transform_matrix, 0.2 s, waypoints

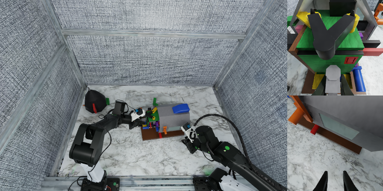R 203 -162 134, 51 36 -78, 57 -82 -1, 26. L 333 74 114, 12 -89 -44, -99 -14 0, 22. Camera -92 98 900, 63 -3 -78, -1 -100 3
right matrix: 0.642 0.573 0.509 0.203 0.444 -0.819 0.363 -0.162 0.625 -0.007 -0.780 0.134; gripper: 0.026
left matrix: 0.058 -0.991 0.123 0.333 -0.431 -0.136 -0.892 0.074 0.900 -0.001 -0.435 0.114; gripper: 0.022

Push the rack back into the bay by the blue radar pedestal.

right matrix: 0.639 0.574 0.512 0.203 0.441 -0.819 0.369 -0.162 0.631 -0.010 -0.776 0.133
left matrix: 0.082 -0.991 0.106 0.333 -0.432 -0.131 -0.892 0.046 0.898 0.027 -0.439 0.103; gripper: 0.018
